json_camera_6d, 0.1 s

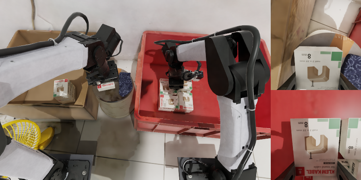R 211 -37 747, 28 38 88, -9 92 -37, 65. L -121 -44 579, -5 20 98, 97 -21 9, 65. Camera 730, 0 -43 -90
{"right": {"position": [0.211, -0.037, 0.747], "rotation": [0.957, -0.025, -0.290, -0.089, 0.924, -0.373], "gripper": 0.065}, "left": {"position": [-0.121, -0.044, 0.579], "rotation": [-0.226, -0.957, 0.183, 0.973, -0.212, 0.094], "gripper": 0.065}}

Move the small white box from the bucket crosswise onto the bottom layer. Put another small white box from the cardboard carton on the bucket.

{"right": {"position": [0.208, -0.025, 0.750], "rotation": [0.964, -0.032, -0.262, -0.081, 0.908, -0.412], "gripper": 0.054}, "left": {"position": [-0.122, -0.035, 0.591], "rotation": [-0.227, -0.954, 0.194, 0.972, -0.210, 0.101], "gripper": 0.054}}
